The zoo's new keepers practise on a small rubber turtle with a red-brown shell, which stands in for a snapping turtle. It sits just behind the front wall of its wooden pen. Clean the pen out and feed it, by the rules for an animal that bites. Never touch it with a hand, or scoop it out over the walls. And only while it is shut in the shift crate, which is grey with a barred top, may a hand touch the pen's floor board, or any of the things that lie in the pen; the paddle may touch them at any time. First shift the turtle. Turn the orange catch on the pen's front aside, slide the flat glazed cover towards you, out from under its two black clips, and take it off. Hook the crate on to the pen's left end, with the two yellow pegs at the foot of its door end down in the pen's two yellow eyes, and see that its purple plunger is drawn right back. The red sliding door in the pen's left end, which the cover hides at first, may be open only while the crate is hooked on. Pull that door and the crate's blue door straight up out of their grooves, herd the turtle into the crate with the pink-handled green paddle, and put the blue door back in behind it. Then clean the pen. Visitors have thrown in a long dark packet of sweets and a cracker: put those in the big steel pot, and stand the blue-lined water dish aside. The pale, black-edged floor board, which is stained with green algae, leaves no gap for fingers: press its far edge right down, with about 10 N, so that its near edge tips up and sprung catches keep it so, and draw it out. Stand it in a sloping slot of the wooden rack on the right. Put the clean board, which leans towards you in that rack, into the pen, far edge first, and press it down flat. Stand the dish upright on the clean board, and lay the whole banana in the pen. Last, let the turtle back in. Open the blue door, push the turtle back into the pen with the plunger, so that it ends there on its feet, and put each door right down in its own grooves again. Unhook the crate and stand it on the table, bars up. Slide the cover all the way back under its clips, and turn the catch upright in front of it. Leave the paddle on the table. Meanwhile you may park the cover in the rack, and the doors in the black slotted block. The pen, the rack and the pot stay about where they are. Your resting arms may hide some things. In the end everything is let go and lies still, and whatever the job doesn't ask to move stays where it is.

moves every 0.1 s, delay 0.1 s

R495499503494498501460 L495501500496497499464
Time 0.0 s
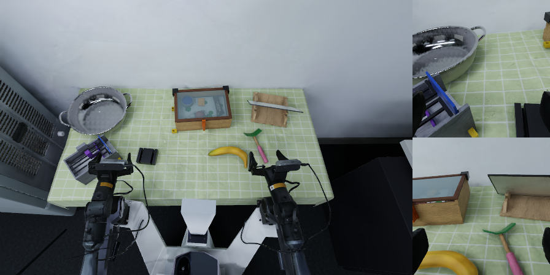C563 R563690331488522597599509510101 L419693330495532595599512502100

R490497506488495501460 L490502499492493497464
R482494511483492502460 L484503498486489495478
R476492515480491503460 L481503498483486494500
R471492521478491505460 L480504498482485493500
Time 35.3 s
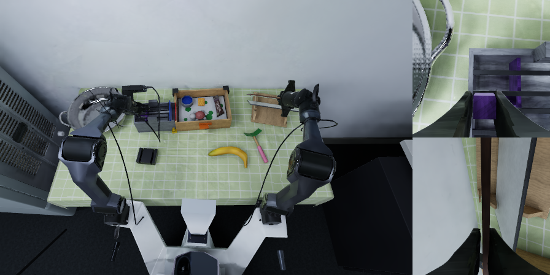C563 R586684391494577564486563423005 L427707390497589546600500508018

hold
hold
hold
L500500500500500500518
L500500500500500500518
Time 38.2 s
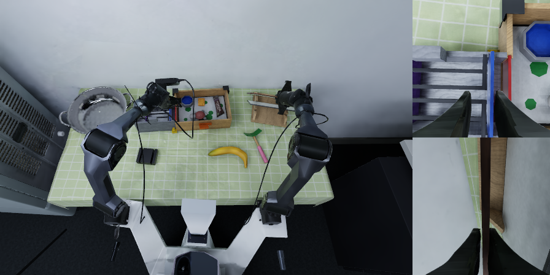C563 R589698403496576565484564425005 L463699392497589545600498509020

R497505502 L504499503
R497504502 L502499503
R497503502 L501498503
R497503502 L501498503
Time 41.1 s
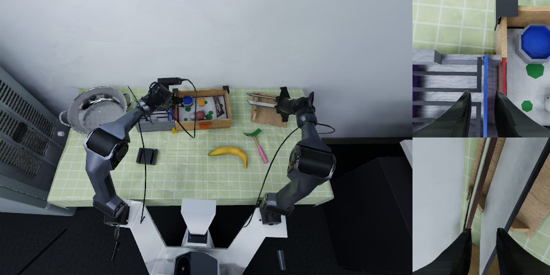C563 R585695390490576564520565427020 L464698393496589546600500508020

R492519473495477488500
R491519473495477488500
R491519473495478489500
R491519473495478489500
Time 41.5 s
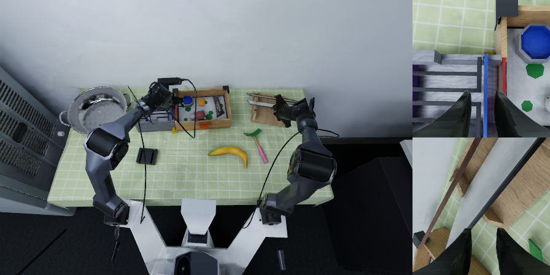C563 R583699383487579560547558434020 L464698393496589546600500508020

R491519472495478489520
R491518472495477489520
R491518472495477489510
R491518472495477489500
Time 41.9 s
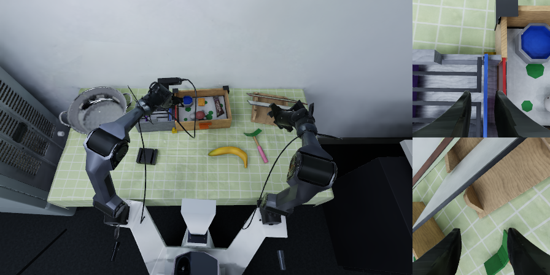C563 R581702377484582555569549447039 L464698393496589546600500508020

R491519472495478489500
R491519472494478489500
R491519471494477488500
R490519471494476488500
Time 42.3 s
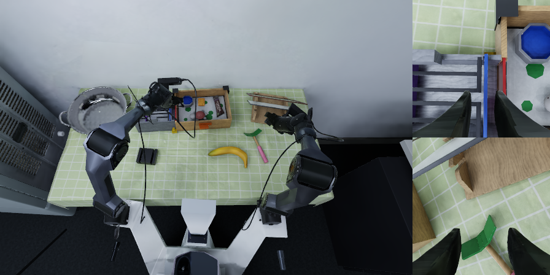C563 R579706370484585551585538464039 L464698393496589546600500508020

R490520470494476488500
R489520470494476488500
R489519471494476488500
R490519471495476488500
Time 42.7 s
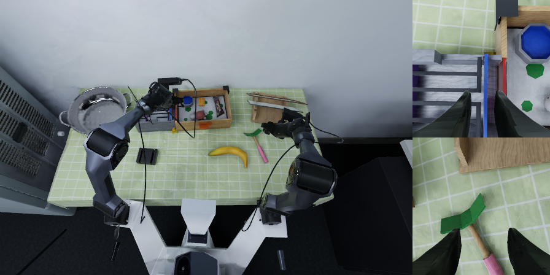C563 R577710363484588544596524485039 L464698393496589546600500508020

R491518472495477488500 L501509501
R493517474496479488500 L501516501
R495513480496484491500 L502517501
R496512482496486492500 L502517501
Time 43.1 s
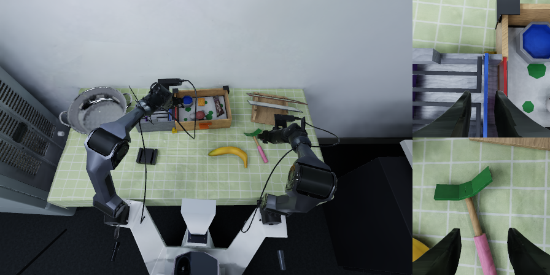C563 R574714357486591539599512507039 L464701393496589546600500509020

R496512483496487493500 L502514501
R496512482497488493500 L501512501
R497511483497489494500 L501511501
R497509487497493496500 L501508500
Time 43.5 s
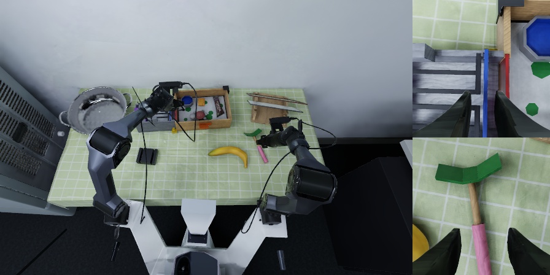C563 R573716354488592537598505519039 L464705393496589546600500509020

R497508487496493496500 L501508500
R497509487496493496500 L501508500
R497510485496492495500 L501510500
R498509486497493496500 L501509500
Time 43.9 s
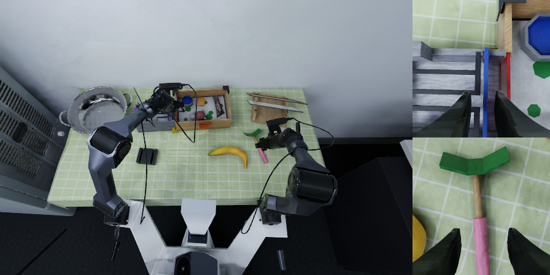C563 R573717352490593536597500526039 L464707393496589546600500509020

R499507489497495498500 L501506500
R500506491497497499500 L501504500
R499506492497498500500 L501503500
R499506492497499500500 L501503500
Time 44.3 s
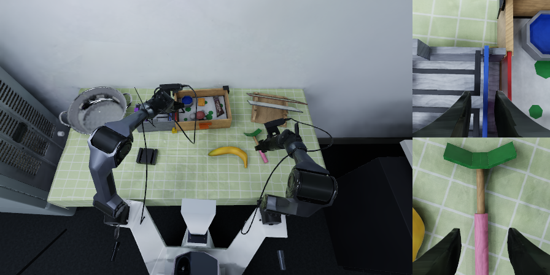C563 R572718351491593536595498530039 L464708393496589546600500509020

R499505492497499500500 L501503500
R499504493497500500500 L500502500
R499503495
R499502496
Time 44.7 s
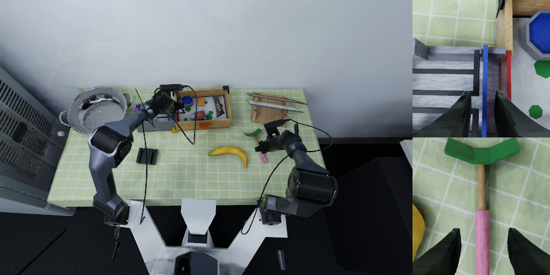C563 R573719350491594534595498531039 L465708393496589546600500508020

R499501497
R499501498
hold
hold
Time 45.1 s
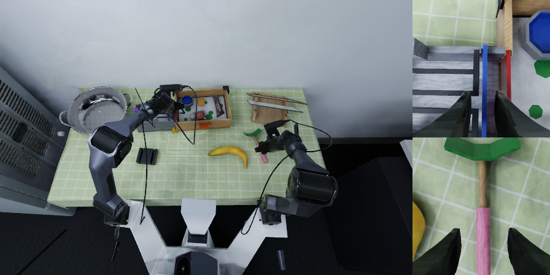C563 R572719349491594533595499530039 L465708393496589546600500508020

hold
hold
L500500500500501500480
L500500500500501500480
L500500500500501500493
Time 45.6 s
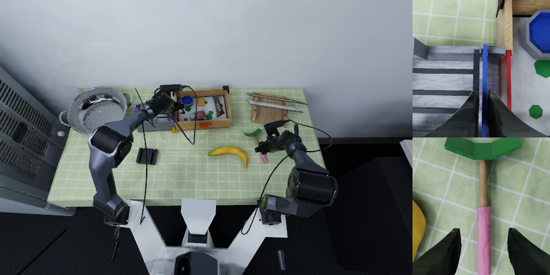C563 R572719349491594533595499530039 L465709393496589546600500508003

hold
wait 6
L500485499
L500470499
L500471499
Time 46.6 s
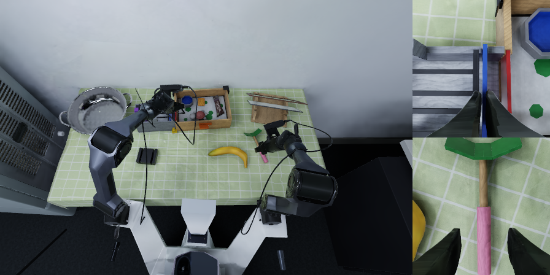C563 R572719349491594533595499530039 L465708393496589545600501506004

L499461500
L499453499
L499459499
L499462498
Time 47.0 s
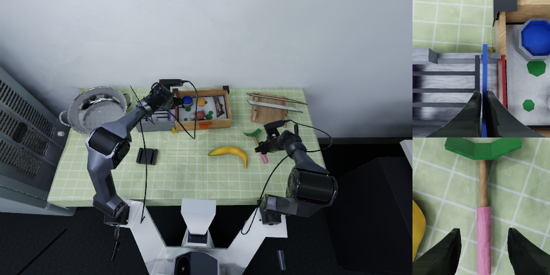C563 R572719349491594533595499530039 L465697393496589545600501506004

L499467497
L499473491
L500476484
L499481473
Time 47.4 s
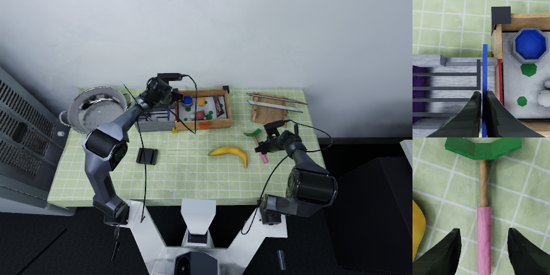C563 R572719349491594533595499530039 L464690392497589546600501506004

L498485463
L495492456
L492494456
L492495460
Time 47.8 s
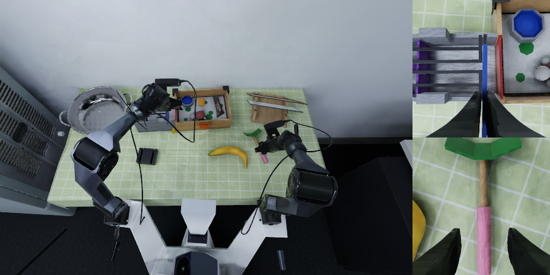C563 R572719349491594533595499530039 L464688378497590544600501505004

L489496463502499499497
L485498464
L481499463502500499497
L485498473
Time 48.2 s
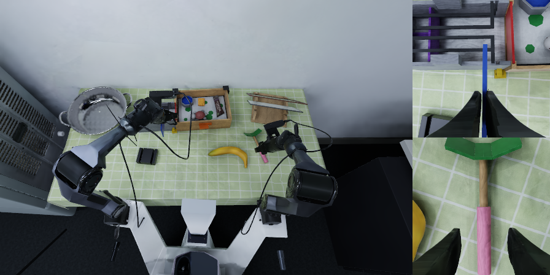C563 R572719349491594533595499530039 L459689365497590544600501505004

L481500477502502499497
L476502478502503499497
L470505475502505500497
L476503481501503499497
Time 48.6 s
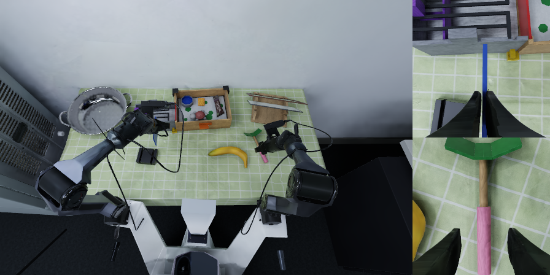C563 R572719349491594533595499530039 L451691356499589545600501500004

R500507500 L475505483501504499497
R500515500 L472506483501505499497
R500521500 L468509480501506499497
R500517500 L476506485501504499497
